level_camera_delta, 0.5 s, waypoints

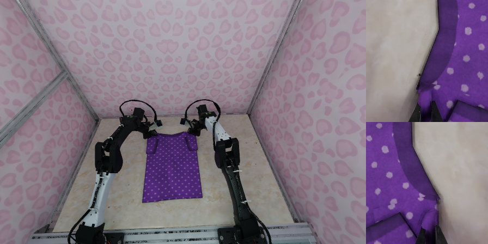R 26 802 641, -54 81 21, 18 -14 97, 12. L -197 808 629, 54 81 23, 24 12 -96, 12. Camera 832, -1 74 67, 100 2 0

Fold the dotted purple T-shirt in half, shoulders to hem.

R500400500515495512488 L510400500518504489488
